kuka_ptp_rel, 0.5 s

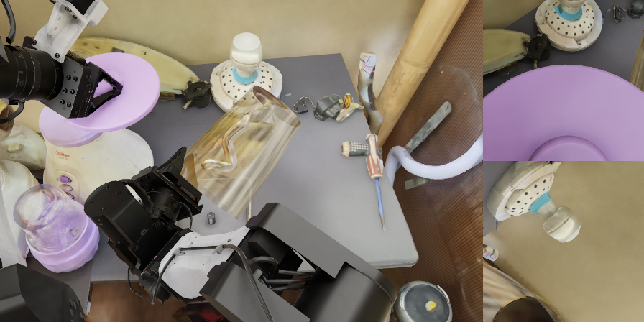R joints 46 104 47 34 68 -112, 385 39 145, 91 -38 -15, 37 60 71, 15. L joints 13 103 112 -70 38 46, 423 134 294, 51 -51 -69, -69 -73 2, 47. Camera 6 4 701, 54 -8 -84, -14 -99 1

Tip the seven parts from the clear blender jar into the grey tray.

R: PTP_REL {A1 -6.46, A2 -8.48, A3 1.34, A4 -15.21, A5 -9.90, A6 21.51}
R: GRIP(0.0)
L: GRIP(2.3)
